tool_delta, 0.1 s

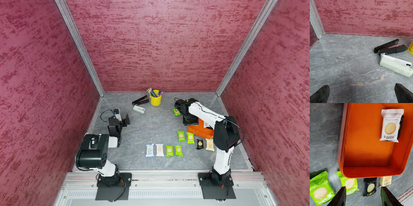R 281 777 457, 45 89 8, 89 -43 -18, 48. L -244 778 526, -5 28 96, 100 -5 7, 92. Camera 893, 1 77 64, 100 -1 0

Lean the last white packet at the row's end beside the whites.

R532538503497506501500 L500500500500500500501
